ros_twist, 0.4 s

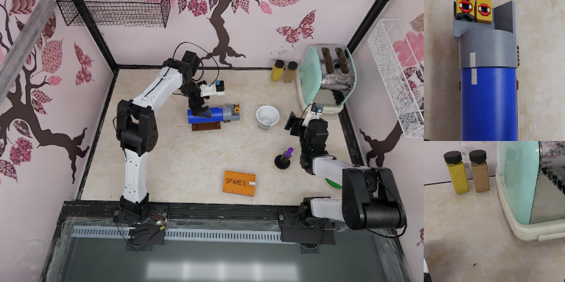R 367 -315 134, 94 -14 -31, -17 -98 -6, 94. L 413 67 135, 3 -48 -88, -100 -9 2, 94. Camera -130 20 875, 46 3 -89, 3 -100 -2

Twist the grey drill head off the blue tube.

right_twist: {linear: {x: 0.000, y: 0.000, z: 0.000}, angular: {x: 0.00, y: 0.00, z: 0.00}}
right_gripper: {position: 0.094}
left_twist: {linear: {x: 0.001, y: -0.008, z: -0.077}, angular: {x: 0.00, y: 0.00, z: 0.02}}
left_gripper: {position: 0.094}
